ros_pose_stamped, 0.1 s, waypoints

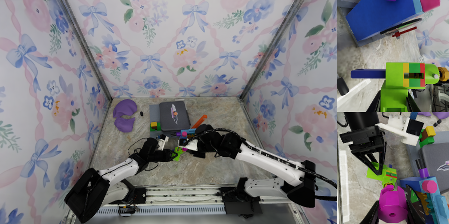R 190 -24 213, 30 53 -79, 95 -14 27, 37. L 190 48 115, 22 -85 -47, -29 -52 81, 30. Camera -116 85 900, 62 -1 -78, -1 -100 0
right_pose: {position: {x: 0.1898, y: -0.0244, z: 0.2134}, orientation: {x: -0.688, y: -0.651, z: -0.307, w: 0.094}}
right_gripper: {position: 0.0367}
left_pose: {position: {x: 0.1895, y: 0.0480, z: 0.1146}, orientation: {x: 0.855, y: -0.072, z: 0.169, w: 0.486}}
left_gripper: {position: 0.0299}

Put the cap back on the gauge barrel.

right_pose: {position: {x: 0.1836, y: -0.0363, z: 0.2114}, orientation: {x: -0.692, y: -0.655, z: -0.288, w: 0.094}}
right_gripper: {position: 0.0239}
left_pose: {position: {x: 0.1886, y: 0.0492, z: 0.1134}, orientation: {x: 0.857, y: -0.067, z: 0.164, w: 0.484}}
left_gripper: {position: 0.0171}
